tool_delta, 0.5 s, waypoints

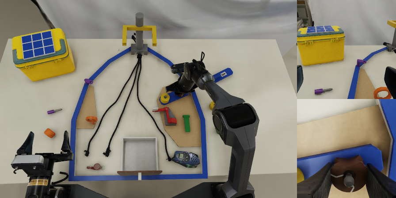R 187 823 426, -2 99 10, 98 0 20, 38. L -288 655 171, -6 9 99, 100 3 5, 99. Camera 857, 4 90 42, 100 -5 0

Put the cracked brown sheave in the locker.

R500488448500500494495
